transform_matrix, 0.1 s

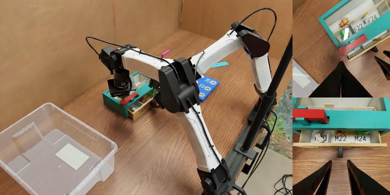R 385 16 61, 55 -5 -84, -6 -100 2, 37. L 481 142 136, 22 -18 -96, -62 -79 0, 0. Camera -44 666 779, 46 -60 -66, -79 -61 0
right matrix: 0.835 -0.062 0.546 0.385 -0.042 -0.998 -0.048 0.016 0.548 0.017 -0.836 0.061; gripper: 0.037
left matrix: 0.756 -0.615 0.223 0.481 -0.588 -0.788 -0.180 0.142 0.286 0.005 -0.958 0.136; gripper: 0.000

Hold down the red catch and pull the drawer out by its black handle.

right matrix: 0.835 -0.062 0.547 0.388 -0.045 -0.998 -0.044 0.016 0.549 0.012 -0.836 0.062; gripper: 0.036
left matrix: 0.757 -0.615 0.221 0.481 -0.588 -0.789 -0.179 0.142 0.285 0.006 -0.959 0.136
